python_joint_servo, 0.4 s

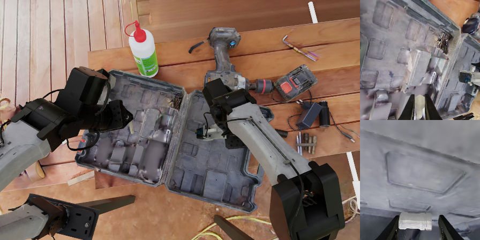R joints 34 127 94 -68 21 -67, 341 -152 26, 5 -40 -91, 97 22 -4, 53. L joints -17 80 55 -40 16 -40, 297 173 123, 31 -38 -87, 26 -85 46, 15. Camera 157 -1 769, 25 5 -97, 22 -98 0
right.servo_j([0.597, 2.221, 1.637, -1.193, 0.375, -1.169])
right.gripper.move(0.053)
left.servo_j([-0.293, 1.403, 0.967, -0.700, 0.277, -0.702])
left.gripper.move(0.015)

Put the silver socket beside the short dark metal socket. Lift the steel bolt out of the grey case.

right.servo_j([0.597, 2.223, 1.637, -1.197, 0.375, -1.164])
right.gripper.move(0.050)
left.gripper.move(0.000)
